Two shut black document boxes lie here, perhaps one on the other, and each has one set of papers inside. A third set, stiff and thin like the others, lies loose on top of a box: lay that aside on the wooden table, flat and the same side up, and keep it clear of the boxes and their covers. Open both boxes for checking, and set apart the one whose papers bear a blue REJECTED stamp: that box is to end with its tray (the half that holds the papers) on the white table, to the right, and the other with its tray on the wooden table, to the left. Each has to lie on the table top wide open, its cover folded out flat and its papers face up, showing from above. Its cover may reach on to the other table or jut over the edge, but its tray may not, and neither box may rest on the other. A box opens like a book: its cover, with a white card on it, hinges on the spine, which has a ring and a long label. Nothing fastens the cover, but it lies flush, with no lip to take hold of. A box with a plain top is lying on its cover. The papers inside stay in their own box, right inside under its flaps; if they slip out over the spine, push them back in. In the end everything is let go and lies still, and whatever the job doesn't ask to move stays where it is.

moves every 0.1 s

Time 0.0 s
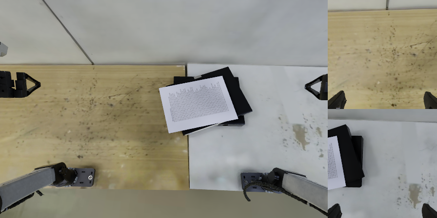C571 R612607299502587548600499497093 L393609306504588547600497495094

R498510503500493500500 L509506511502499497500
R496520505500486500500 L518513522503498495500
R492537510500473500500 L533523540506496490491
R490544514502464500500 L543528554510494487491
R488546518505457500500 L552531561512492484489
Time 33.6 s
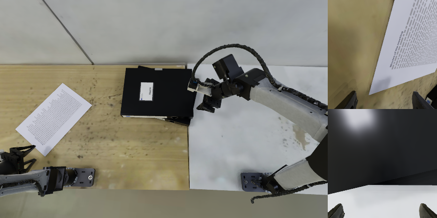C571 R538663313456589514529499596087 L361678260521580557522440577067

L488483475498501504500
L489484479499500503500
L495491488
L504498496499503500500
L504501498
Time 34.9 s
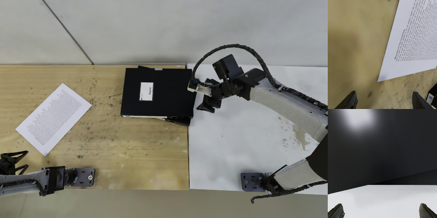C571 R538663313456589514529499596087 L358673254519581556525441577067

hold
hold
hold
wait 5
R499498503499507502500 L500497514500501502506
R498497507497514504500 L501493529500502502506
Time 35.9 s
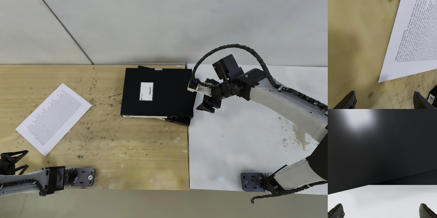C571 R538663313456589514529499596087 L358674255519581555525442577069

R497493513495527507500 L505486553500504504507
R496488519494536510500 L507481568502503505500
R496485522493543511500 L511479577503501505506
R496482526493547512500 L513480579504498503500
R496479527494549512500 L520481578504496502505
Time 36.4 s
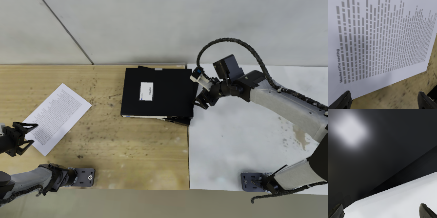C571 R537663317455587522562512578087 L364668280521584550543446572079

R496479528494549513500 L523481577504495502500
R496479528495550513500 L527479575504495504505
R494478527495550513500 L528478574504494506500
R493476527496549513505 L532477572504494507505
R492474529496550513505 L537477570505493507500
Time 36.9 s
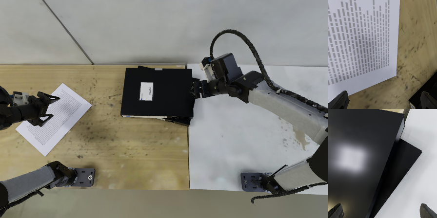C571 R536659325463585537592529524090 L386662309524584548551447568087

R493473532497550513500 L543480565504493506500
R494478532496551513500 L547482560504493505500
R496487528493550511500 L552482555504493505500
R499493524491550510500 L555481552505494505500
R500495523490550510500 L560482547505494505505
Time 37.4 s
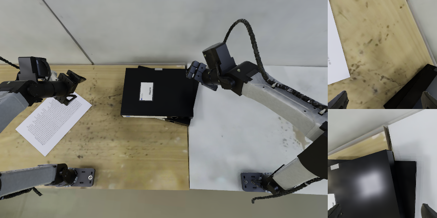C571 R532651335474583549585544470091 L412657327522586547558450565089

R501495521491551510500 L562482544505494505505
R501505516493542507500 L565483539505494505500
R501517510494533504500 L567484535505495504500
R502522504496522501500 L565488529504495504500
R501520503499514499500 L562492525503495504500
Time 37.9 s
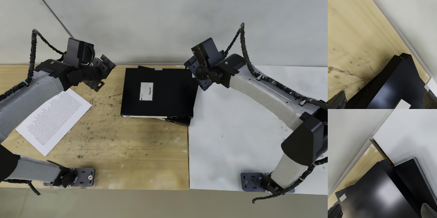C571 R531654340486587548561546435091 L444652339520585549563451560093

R500510503501508498500 L542504519502494504500
R499505503502505497500 L524513514502494503500
R499505503502504497500 L506518509501494502500
R499505503502503497500 L499516511502494501500
R499504503503503497500 L499510510503495501500
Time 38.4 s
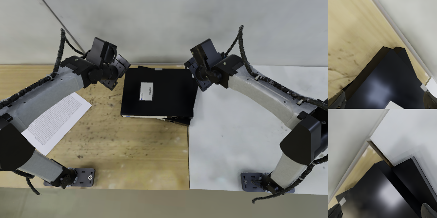C571 R531655341487587548558546433091 L454656341517586548563453562093

R499504503503503496500 L499507509503496501500
R499504503503503496500 L499505509503497501500
R499505503502502496500 L499504508503497501500
R500505503502502496500 L499504508503498501500
R500505503502502496500 L499505507503498501500
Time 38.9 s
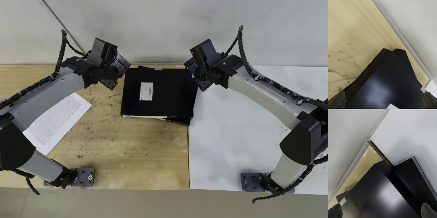C571 R531655341487586548557546433091 L454656342516586549562453562093

R500505503502502496500 L499505507503498501500
R500505503502502497500 L499505507502498501500
R500505503502502497500 L499504507502498501500
R499504503502502497500 L499503508502498501500
R499503502502502497500 L499503507502498501500
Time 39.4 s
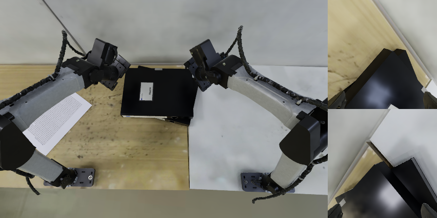C571 R531655341488586549558546433091 L454656341516586549562453562093

R499503502502502497500 L499503507502498501500
R499503502502502498500 L500503507503498501500
R499503502 L500503507503498501500
R499503503 L499503507503498501500
R499503502 L499503508502498500500
R500503502 L499503507502498500500
R500503502 L499503507502498500500
R500503502 L500503507
R500503502 L500503506
R500503502 L501503506
R500503502 L501503506
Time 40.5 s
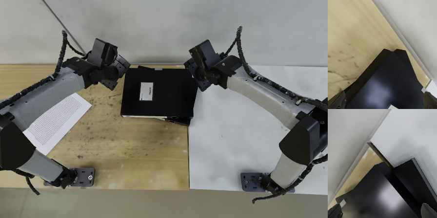C571 R531655341489586550557546432091 L454656342516586549562453562093

R499503502 L501503506
R499504501 L500503506
R499503501 L500503506
R499503501 L500503506
R499503501 L500503506
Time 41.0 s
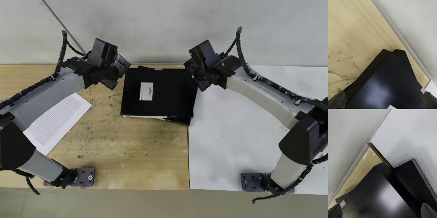C571 R531655341489586550557546432091 L454656342516585549562452562093

R499503501 L500503505
R499503501 L500503505
R499503501 L500503505
R499503501 L500502505
R499502501 L500502505
L500503505
L499502505
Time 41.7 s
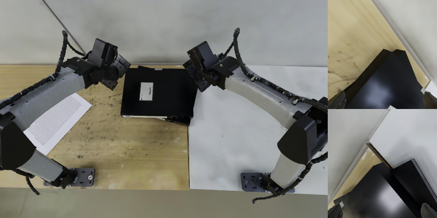C571 R531656341490586550558546432091 L454656342516585549562452562093

L499503505
L500502505
R501513500500500499500 L498518505502498502500
R501527499 L497533504502497503500
R501533498499500498500 L495538504501497503500
R501533498 L496535505501498502500
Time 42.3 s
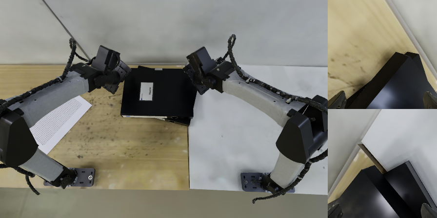C571 R531664340492587549558544431091 L452666341513587547562455564093

R499525501 L499524508504498500500
R495510503 L505508511506498499500
R491499504 L510498513506499499500
R488495503 L512495512505498500500
R485494502 L514495509503499500500
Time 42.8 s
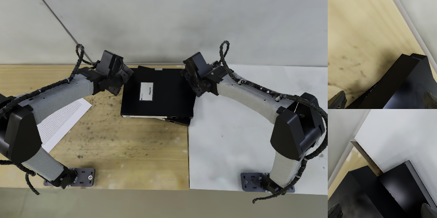C571 R529668341492587550558544432091 L454670341514586549562454564093

R475490501502497505500 L524491508504502495500
R466488500502494510500 L532489507504505491500
R463486501502493513500 L535488506504506489500
R468486502502494512500 L531489507504505489500
R468486502502494512500 L530489507504505489500
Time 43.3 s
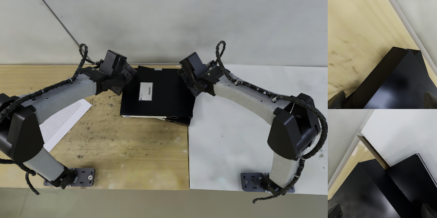C571 R526668341491586550559545433091 L457669342515586550563453562093

R469486502502494512500 L530489507504505489500
R469486502502494512500 L530488507504505489500
R474474500508495511500 L525478505510504491500
R479463498514495509500 L520467502515503492500
R479456496518495509500 L520460500520504492500
R478450494520494508500 L520455499522505492500
R477442492524493509500 L520446500527506491500
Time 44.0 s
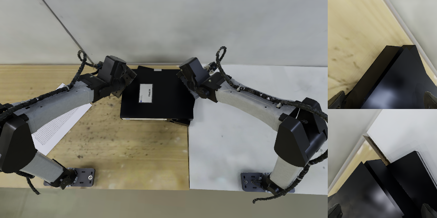C571 R526664338491581559561551439091 L458666338515580557564448556093

R476435491528492510500 L521439499531506491500
R473436487527486511500 L525440495530512489500
R469439487524481512500 L529442495527518488500
R470443491522477512500 L526447499524522488500
R472447492520474511500 L522451500522524489500
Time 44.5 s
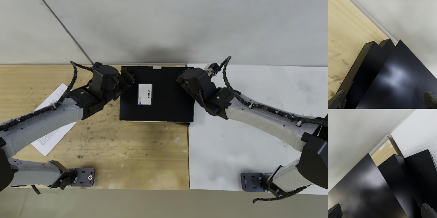C571 R524654332481566573568562461091 L459656333527566570569436534093

R474449492519472510500 L522453498521526490500
R476449492519471510500 L523453495521528491500
R477448492519470509500 L524453492521529492500
R478449490519470508500 L524454490521530493500
R480452487518470506500 L521459487520530495500
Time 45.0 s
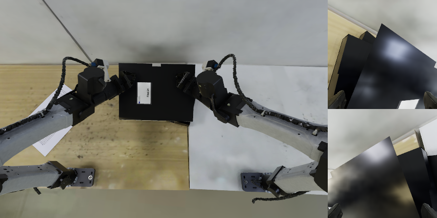C571 R520648328459557572574566490091 L462650330548556568572431505093

R483457484518469504500 L518464484519530498500
R485461482517469501500 L515470482517530500500
R488464481516469500500 L512474481516530501500
R490469478514469498495 L510474481517530502493
R493473477513470497495 L509474480517529502493
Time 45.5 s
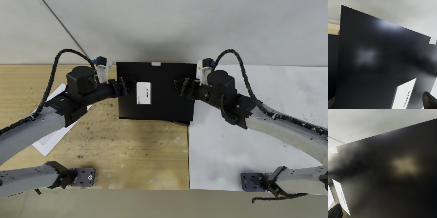C571 R517644322440552561575562521089 L464645325566550556571435475089

R496475477514470497493 L507477479516527503494
R498477476513470496495 L505480478516526503500
R502477477514470497491 L503479480518522501500
R504477478514471497493 L501477482520519499500
R505472480515471498489 L499477483520516499500
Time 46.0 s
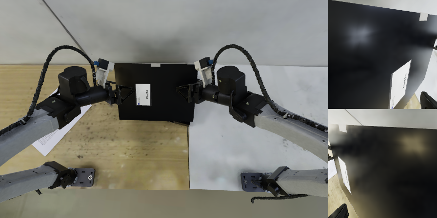C571 R518641317427550547569553550076 L464643318576547544564443449085

R504467480517470499493 L498475486521515498500
R504467479516469499488 L498475487521514498495
R503465479516469499492 L498476486521514498495
R502471480512469499485 L499478482520515498495
R501478479509468498489 L499480480519515499500
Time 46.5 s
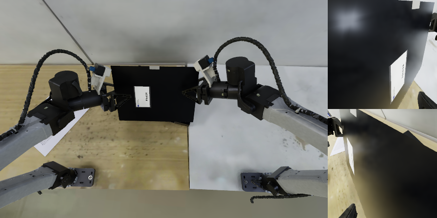C571 R521637313419550530553541574055 L462640312582542539556453432079

R502478478507468498484 L499482479518516499500
R503482476506468498490 L499484479517516500500
R504483474503470498485 L499486480516514500500
R503483473501473499490 L501487483514512500500
R503484475500476500495 L502487486512511500500
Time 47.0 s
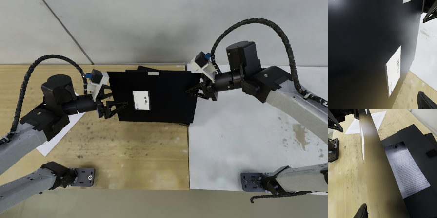C571 R521631310416554508530533590034 L462637306587537533546464419078

R503488479498482501500 L502488491509508500500
R504489481497485501491 L501489492508507500500
R504488482497486502491 L502486492509507499500
R503485483497485502494 L502483492510507499500
R503483483497485502500 L502481492510507499500
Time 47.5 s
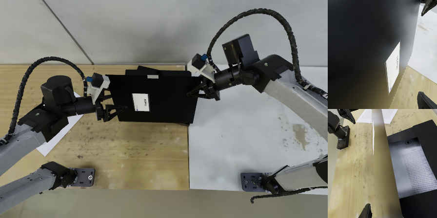C571 R521630306418557495516532593025 L461637304587539529542469415078

R503484485497487502500 L503482493510507499500
R504487485496491503500 L503482496508506498500
R504490487496494504500 L503482498508504497500
R503490489496495504500 L503482499507504497500
R502489491497496505500 L503482499507503497500
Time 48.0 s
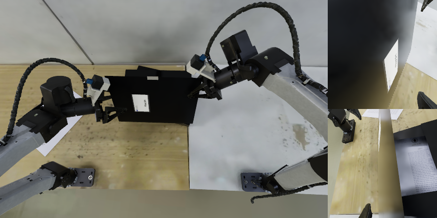C571 R522629305420559489511532594025 L461637302588539528540471413078

R502489492497497505500 L503482499507503497500
R501489493497497505500 L503482500507503496500
R501488494497497505500 L503482500507503496500
R501488494497497506500 L503482500506503496500
R501488494497497506500 L503482500506503497500
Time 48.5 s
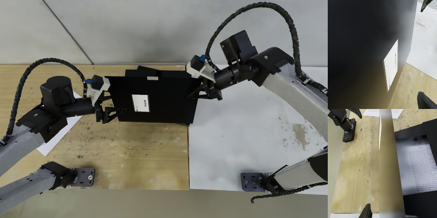C571 R522629304420559489510532594025 L461637302588539528540471413078

R501488494497497506500 L503482500506503497500
R501488494497498506500 L503482500507503497500
R501488495497498505500 L503482501507502496500
R501488495497498505500 L503482501507502496500
R501488495497498505500 L503482501507502496500
R501488495497498505500 L503482501507502496500
R501488495497498505500 L503482501507502496500
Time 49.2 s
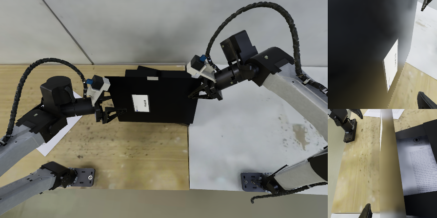C571 R522628304420559488510533594025 L461637302588539527540472413078

R501489495498498505500 L503482501507502496500
R500491496498498504500 L503484501506502497500
R500494497499499503500 L503487501504502498500
R500495498 L502492501503502499500
R500496499 L501494501
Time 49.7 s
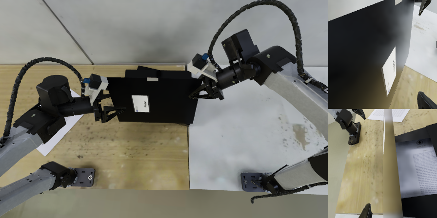C571 R522627303418556486508535593025 L462633302589536528538474411078

R500497499 L501496500
R500497499 L501496500
R500497499 L501496501
R500497499 L501496501
R500498504501499502488 L501495501
R500499509501499502488 L502493501502501499500
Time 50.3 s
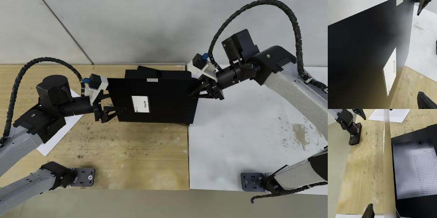C571 R522627303418556485507535593019 L462633302589536528538474411078

R500499509501499502481 L502494501
R500501506500499501487 L502495501
R500502501 L501495501
R500502502 L501495501
R500502502 L501495501
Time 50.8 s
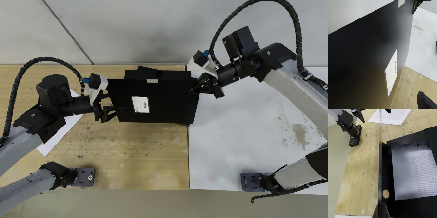C571 R522626305417554485506535593002 L462633302589535528538475411078

R500502501 L501495501
R499501493506500500500 L487489499
R498499486512500499500 L473483498503501499500
R497498478517501499500 L462479496
R497499483515501498500 L471485493
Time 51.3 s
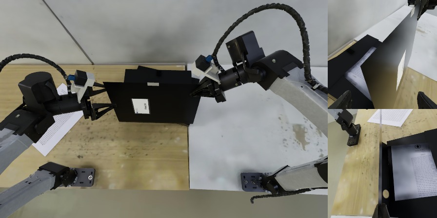C571 R523625302417554489506529595002 L455628304589533531540478411078

R496500482516501498500 L476498500497504501515
R496500482517502498500 L476508510494504501515
R497499477520502499500 L470512522493503501509
R496500484516502498500 L479512515494503501500
R496500481519502499500 L490509503496504501500
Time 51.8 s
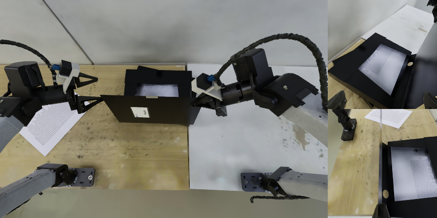C571 R522624292418557501507509599002 L444627311589534531539477411093

R496499474523502499500 L498506495498503500500
R496502467527502500500 L500503495498503500500
R496506467528503500500 L500503497497502500500
R496509472529504501500 L500503497497501500500
R496510473529504501500 L500503498497501499500
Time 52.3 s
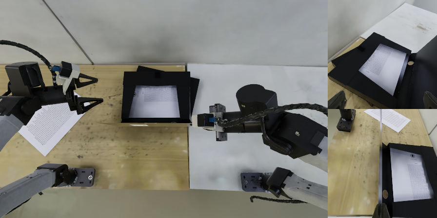C571 R521626276418555516504478597002 L444627310589534529538478410093

R495512476529505501500 L500503498497501499500
R495515478529505501500 L500503498497501499500
R496517480529506502500 L499503498497501499500
R497519481528507502500 L499503498497501499500
R498521482528507502500 L499503498497501500500
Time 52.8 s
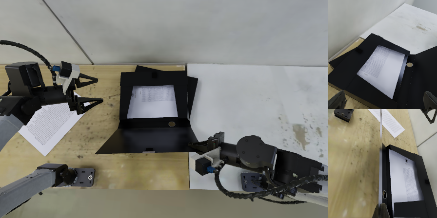C571 R519634261417546531502446584002 L444627310589534529537478410093

R498521484527508502500 L499503498497500500500
R499527488526508501500 L499503498497500500500
R500532491524509499500 L499503499497500500500
R502528497519509499500 L499503499497500500500
R504529495520509499500 L499503499497500500500
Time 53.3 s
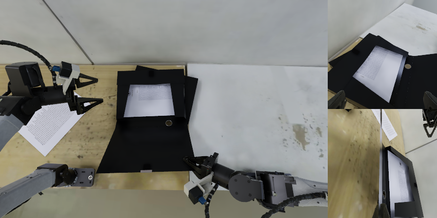C571 R517644252417535543501424564002 L444627310590534529537478410093

R507531492522508499500 L499503499497500500500
R510535490525507498517 L499503499497500500500
R514534493526507497517 L499503499497500500500
R513531500520503492528 L499502499
R505512504514500494516
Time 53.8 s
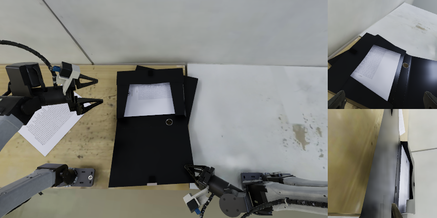C571 R520664245421536549485410541028 L444628309589535528537476410093

R498502506508499493521
R496508504505498488513
R498518501506498483517
R502525497507499480510
R509528495509501481511
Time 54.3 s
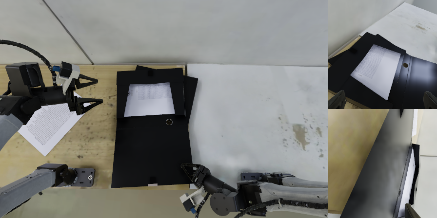C571 R519670245426547548466412535055 L443628309589535528538476411093

R514526494510503484506
R524513491509504492500
R531501491507506499500
R528480491504506504506
R523465494502507506506
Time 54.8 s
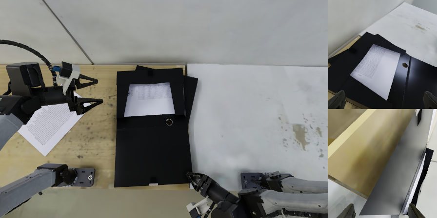C571 R526674237430553548455415528063 L443628309589535528537475411093

R515468500502508506500
R511466505503508503513
R510467508504507499513
R509464508504505498507
R506464508504504499516
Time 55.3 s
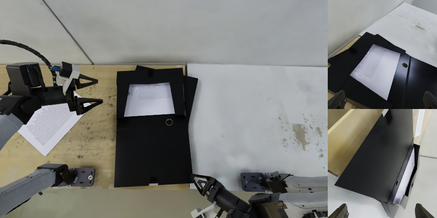C571 R528662236430552549458414530077 L443628309590535528537475411093

R506472509504504498516
R506480509504504497509
R505481508504503498500
R503482508503503500500
R502482507503503501500
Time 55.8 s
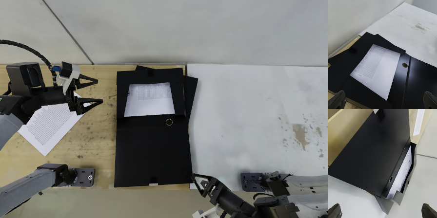C571 R528654236432554550455416529092 L443628309590535528537475411093

R501483507503503502500
R500482506502502502500
R500482507502502502500
R499482506502502503500
R500485505502502503500
